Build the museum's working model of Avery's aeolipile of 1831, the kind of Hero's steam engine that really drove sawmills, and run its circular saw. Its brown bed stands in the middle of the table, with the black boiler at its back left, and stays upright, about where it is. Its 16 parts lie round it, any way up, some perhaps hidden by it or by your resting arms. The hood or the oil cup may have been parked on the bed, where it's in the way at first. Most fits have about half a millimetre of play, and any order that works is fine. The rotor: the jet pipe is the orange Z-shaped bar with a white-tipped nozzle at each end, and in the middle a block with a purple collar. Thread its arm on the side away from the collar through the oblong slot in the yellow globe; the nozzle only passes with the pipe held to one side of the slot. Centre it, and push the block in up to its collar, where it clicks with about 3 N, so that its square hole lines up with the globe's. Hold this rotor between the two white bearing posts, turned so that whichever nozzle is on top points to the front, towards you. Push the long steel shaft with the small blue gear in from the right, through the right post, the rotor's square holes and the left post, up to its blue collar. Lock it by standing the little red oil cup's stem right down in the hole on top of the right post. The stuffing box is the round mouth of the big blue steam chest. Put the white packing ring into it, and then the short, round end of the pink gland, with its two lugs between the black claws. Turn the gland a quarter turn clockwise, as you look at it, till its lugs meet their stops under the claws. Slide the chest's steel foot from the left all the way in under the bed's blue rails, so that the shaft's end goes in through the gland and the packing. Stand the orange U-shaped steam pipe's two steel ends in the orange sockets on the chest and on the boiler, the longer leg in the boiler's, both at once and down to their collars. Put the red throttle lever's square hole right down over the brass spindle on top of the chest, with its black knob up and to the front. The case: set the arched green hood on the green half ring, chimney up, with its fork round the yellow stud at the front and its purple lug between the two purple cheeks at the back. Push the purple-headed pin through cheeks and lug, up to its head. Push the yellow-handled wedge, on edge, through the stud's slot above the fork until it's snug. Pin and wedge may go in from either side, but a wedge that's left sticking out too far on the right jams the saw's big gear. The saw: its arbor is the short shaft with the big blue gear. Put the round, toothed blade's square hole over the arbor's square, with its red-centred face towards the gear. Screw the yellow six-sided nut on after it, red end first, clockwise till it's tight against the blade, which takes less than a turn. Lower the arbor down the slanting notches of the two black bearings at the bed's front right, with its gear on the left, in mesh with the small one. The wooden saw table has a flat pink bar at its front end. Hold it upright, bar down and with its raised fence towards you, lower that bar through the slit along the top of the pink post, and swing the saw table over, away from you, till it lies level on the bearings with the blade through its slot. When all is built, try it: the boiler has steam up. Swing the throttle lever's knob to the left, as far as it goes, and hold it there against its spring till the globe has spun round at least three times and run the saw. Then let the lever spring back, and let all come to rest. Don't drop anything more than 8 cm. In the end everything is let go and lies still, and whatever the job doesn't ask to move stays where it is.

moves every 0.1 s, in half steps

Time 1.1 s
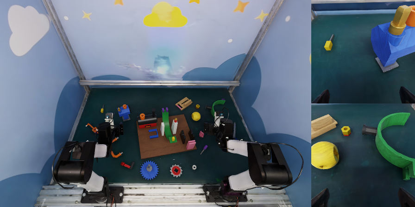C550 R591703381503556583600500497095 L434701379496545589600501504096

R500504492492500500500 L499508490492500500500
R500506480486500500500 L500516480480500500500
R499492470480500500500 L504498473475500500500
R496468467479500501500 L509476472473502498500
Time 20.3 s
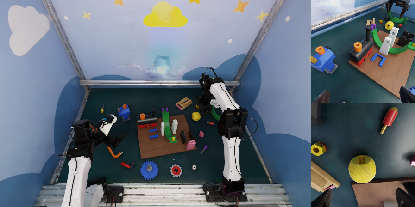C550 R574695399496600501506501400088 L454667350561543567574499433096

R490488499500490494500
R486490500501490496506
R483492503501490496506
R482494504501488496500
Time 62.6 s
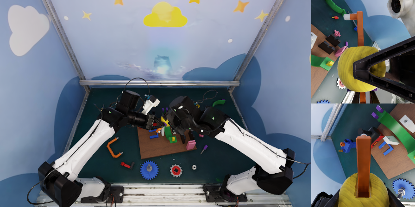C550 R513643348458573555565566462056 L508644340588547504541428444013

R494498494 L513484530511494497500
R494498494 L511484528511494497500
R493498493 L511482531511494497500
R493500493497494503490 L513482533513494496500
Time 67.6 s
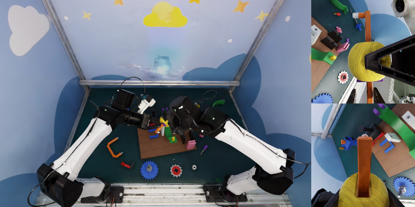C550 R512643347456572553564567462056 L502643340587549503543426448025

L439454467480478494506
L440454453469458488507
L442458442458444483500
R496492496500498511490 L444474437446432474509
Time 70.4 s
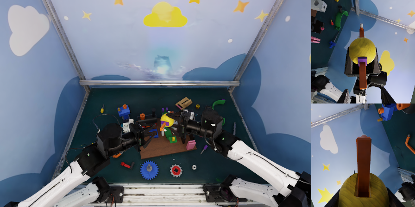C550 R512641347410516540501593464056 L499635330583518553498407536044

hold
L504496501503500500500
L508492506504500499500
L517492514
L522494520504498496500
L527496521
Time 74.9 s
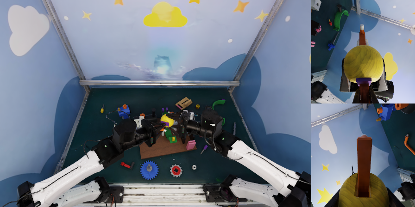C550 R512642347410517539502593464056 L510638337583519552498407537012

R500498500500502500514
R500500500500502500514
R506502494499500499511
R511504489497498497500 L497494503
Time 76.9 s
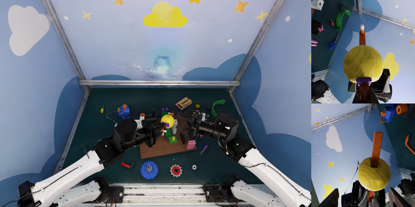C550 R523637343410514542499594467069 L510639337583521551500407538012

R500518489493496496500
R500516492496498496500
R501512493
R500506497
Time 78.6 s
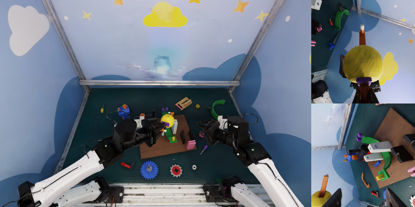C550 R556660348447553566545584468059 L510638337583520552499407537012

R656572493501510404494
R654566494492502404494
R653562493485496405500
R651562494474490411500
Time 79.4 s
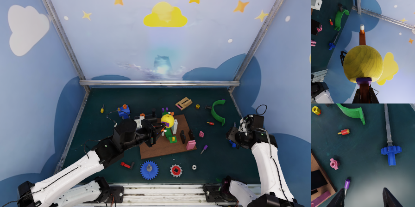C550 R605683347505588547588518456052 L510639337583520552499407537012

R609554494469482460500
R572554499478486474500
R549556502483492486500
R525548500490494493500
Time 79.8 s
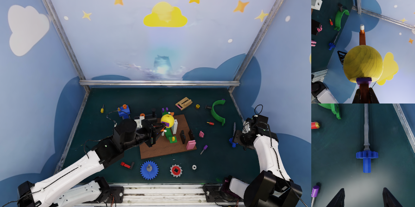C550 R616692346513592536592503461052 L510639337583520552499407537012

R514542500493498496500
R510524501
R507512501
R506506500
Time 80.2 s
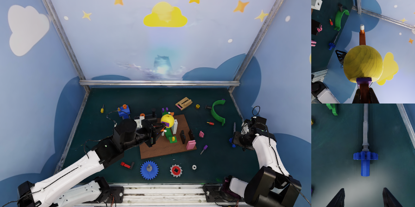C550 R616695346513592536593501462052 L510639337583520552499407537012

R504508499
R503508497
R504508496
R501508496
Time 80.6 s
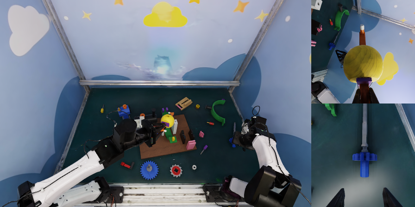C550 R617695346514593535592500462052 L510639337583520552499407537012

R501506496
R500504497
hold
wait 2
R501500499492502486500
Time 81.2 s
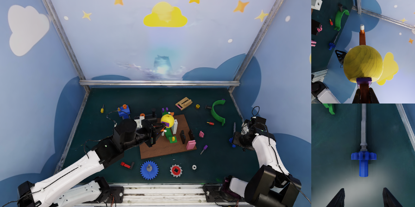C550 R617696346515593534592499461052 L510639337583520552499407537012

R503500497483502469500
R491502503482498462500
R486500506483496460500
R496498501489500472500
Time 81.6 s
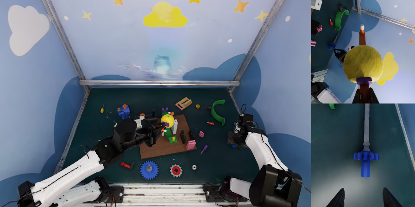C550 R614697347528592528593482467052 L510639337583520552499407537012

R507496496496504482500
R513496493499508490500
R510496493499506493500
R507494496
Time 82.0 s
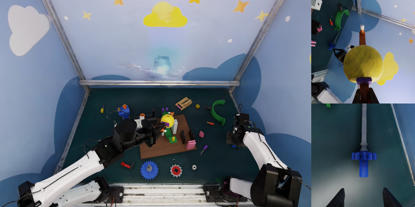C550 R614697347533591526591476466052 L510639337583520552499407537012

R506494497
R503496497
R501496499
hold
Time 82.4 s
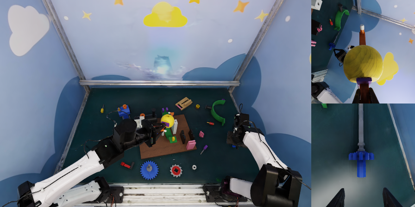C550 R615696347535590525590475465052 L510639337583520552499407537012

hold
hold
hold
R499496501
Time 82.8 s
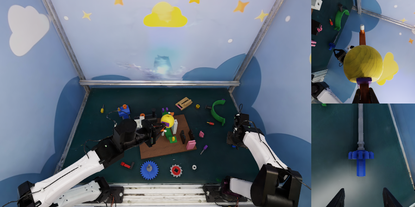C550 R615697346535591524590475465052 L510639337583520552499407537012

R500496503
R500496503
R500496503
R500496503
R500496503
R500496503
R500496503
R500496503
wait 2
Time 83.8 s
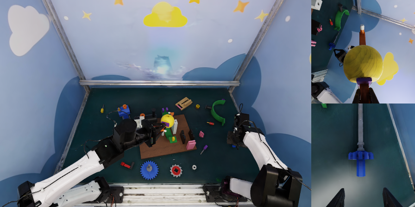C550 R615696346535590525590475465052 L510639337583520552499407537012

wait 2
R503504509503498500500
R507508518508498500500
R513522527510498499500
R514536531510498499500
R513558518
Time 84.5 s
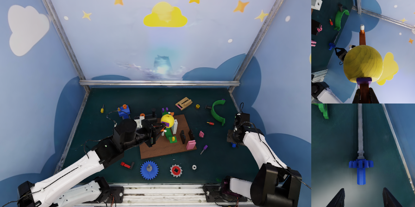C550 R617697350536588530590476463052 L510639337583520552499407537012

R510566507496498501500
R508562500494496503500
R507548501494496503500
R504542499
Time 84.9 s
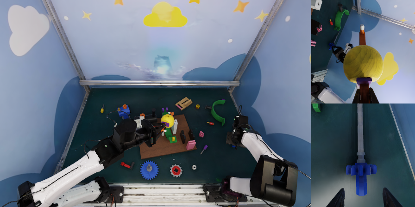C550 R618703350536589528590475464052 L510639337583520552499407537012

R501540499494498503500
R500542494494498503500
R501542493493498504500
R501540490494498503500
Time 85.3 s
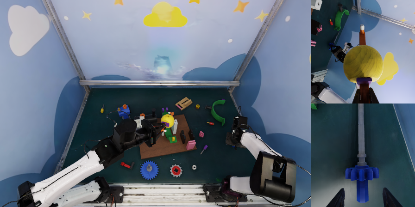C550 R619706351536589527590475464052 L510639337583520552499407537012

R500536492494498503500
R500536492494498503500
R500532492494498503500
R499530490494498503500
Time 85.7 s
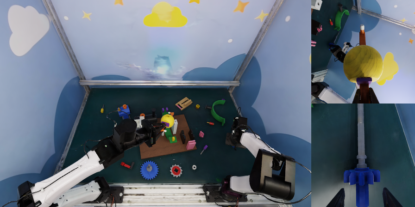C550 R619708351536589527590475464052 L510639337583520552499407537012

R499526490494496503500
R497524489494496503500
R497524489494498503500
R494526489494498503500
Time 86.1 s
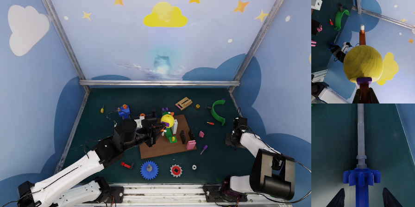C550 R619709351536589527590475464052 L510639337583520552499407537012

R496522490494498503500
R499512496
hold
hold
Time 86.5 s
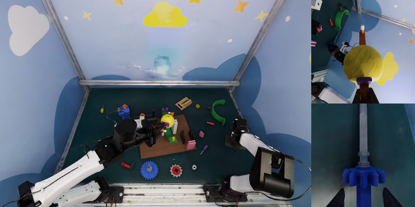C550 R619711350535590525590475465052 L510639337583520552499407537012

hold
hold
hold
R499500499500500500460
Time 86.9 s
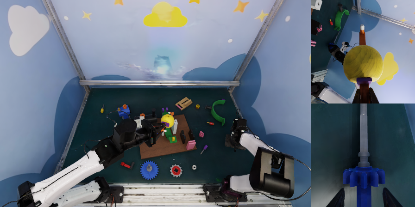C550 R619711350535590526590475466043 L510639337583520552499407537012

R499500499500500500460
R499500499500500500474
R499500499500500500490
R499500499500500500490
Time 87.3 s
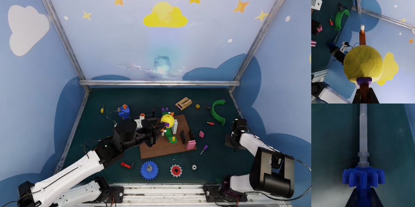C550 R619711350535590526590475466018 L510639337583520552499407537012

R499500499500500500490
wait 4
R497496489494500503490 L494522506497494517490
R493492479490500504490 L490544513493490535490
R487472476486494508490 L490558524493488561490
R482450476484490510490 L491558534492488578490
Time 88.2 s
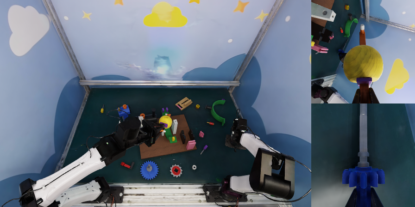C550 R618710348533591523591475467018 L509644340576535554513409540012

R475416491486476514490 L495554541495492595490
R470390510490464515490 L494558542496498605490
R467362544504446516490 L493564541498504612490
R463350565514432514490 L490570538496510613490
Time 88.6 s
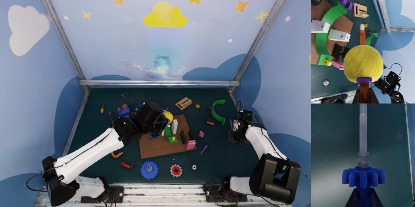C550 R614695351522594524597481484018 L513647348554564554550424540012

R458366578523418511490 L484576532495516615490
R454384582528410509490 L481576530495520615490
R453420589533404502490 L480578528494524613490
R453442597537400497490 L481578527492528612490
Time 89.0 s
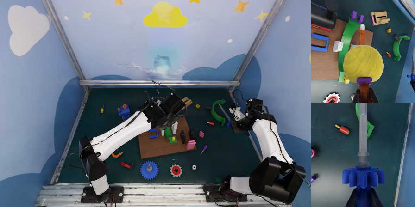C550 R609680362506591541596484522018 L518656357524584550583456534012

R453466603544398493490 L490580530494528599490
R454472607552398490490 L496580530494528588490
R454474607559400486490 L497582520495522566490
R450484600562400486490 L499578513495516549490
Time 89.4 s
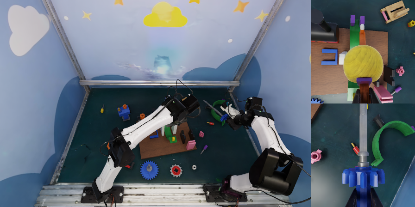C550 R603681374486584553576475560018 L523668363502589546596486522012

R448494587562402483490 L490570499496510535490
R449498579565404483490 L489560497498506524490
R447494569569406482490 L486548494500502520490
R446492562575408482490 L484540493500500517490
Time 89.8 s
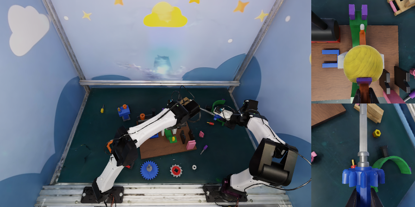C550 R597687381467573560543455578018 L523677363496590544598495519012

R446490551578412482490 L487516496503500514490
R445490541578414482490 L489510494503500511490
R449492531574422484490 L490506493503500511490
R453494521569430485490 L490506493503500511490
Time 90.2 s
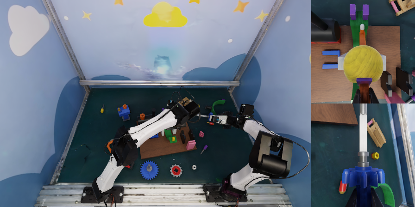C550 R590692385450560563508431572018 L523678364495589544598495520012

R453498510557444489490 L490506493501500510490
R455502503544456493490 L490506493501500510490
R456494501533468499490 L490506493501500510490
R459488501524476502490 L490506493500500508490
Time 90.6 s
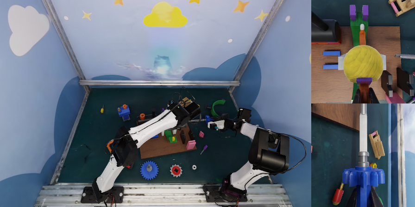C550 R586695384443553562492421560018 L523678363494589546598497519012

R462482501518480504490 L489506494499500507490
R465480501514484506490 L490504496497500506490
R475478503510488507490 L492504497
R477478503508490509490 L493500499
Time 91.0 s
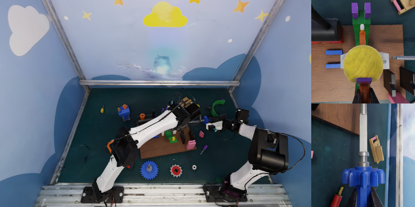C550 R584696384441552562489419557018 L522678363492589545598499519012

R480478503508492509490
R480478503508492509490
R480478503507492507490
R482476504506492509490
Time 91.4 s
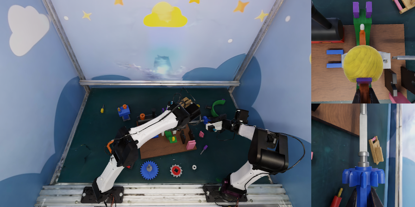C550 R583696384440551562488418556018 L522678362492589545598500519012

R484478504506492509490
R491480506506496506490
R497482506
R500486506
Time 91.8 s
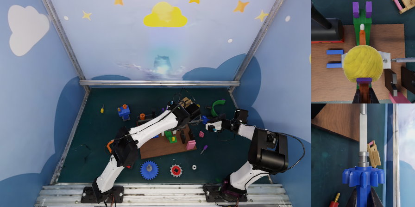C550 R581694384437548561489417555018 L522678362492589545598500519012

R500490506
R501492504
R501494504
R501496501
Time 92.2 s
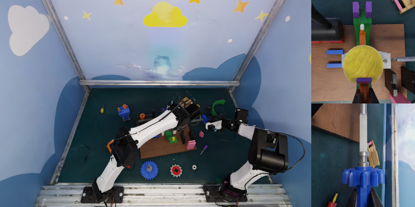C550 R581694384437548561490417554018 L522678362492589545598500519012

hold
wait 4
L504500504501500499490
R501502501 L507502507501500496490
R499500501 L507506510503500494490
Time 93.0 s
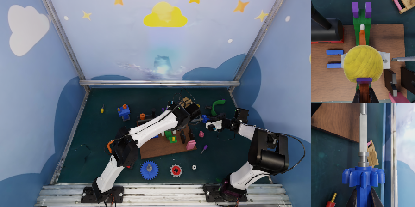C550 R581693384437547561489416554018 L522678363492589545598499518012

R497500500 L510512510503500494490
L507514507
R499500501 L506516506
R499500501 L506520506
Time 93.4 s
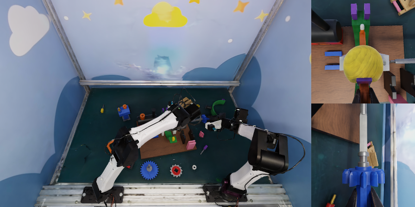C550 R580693384436547561489416554018 L522679363492588546598499518012

R497502500 L507524507500500494490
L508522506500500492490
R500504500 L508518506500500492490
R500506497 L507514504500500492490
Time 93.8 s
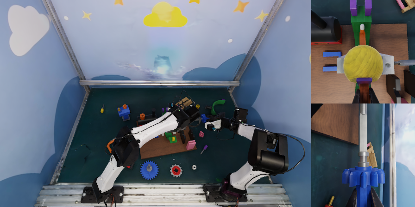C550 R580692384436547561489416553018 L522683364491588546598501519012

R500506497 L508512503500500492490
R499508496 L507512501500500492490
R499510496497502500490 L506512500500500492490
R500512494 L504512499500500492490
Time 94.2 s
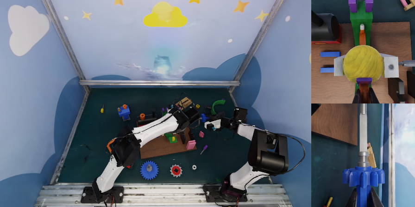C550 R579691385436546561489415552018 L522687364490588546598501519012

R501512493 L504510499499500493490
R501514493 L504502499499500493490
R501512493 L500498497499500493490
R501514493 L497502494497500494490
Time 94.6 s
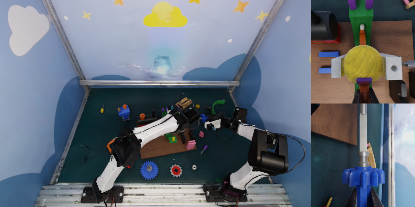C550 R579691385436546561489415552018 L522689364490588546598501519012

R500514492 L497502494
R500512494 L499496496497500494490
R500506497 L499492496499500493490
R500500503 L499492496497500494490
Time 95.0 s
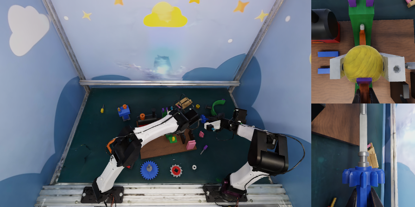C550 R579693384436547561490416554018 L522690364490588546598501519012

R496500501 L499492496497500494490
R491498503 L499490496497500494490
R486498500 L499490496
R483498497 L497492497
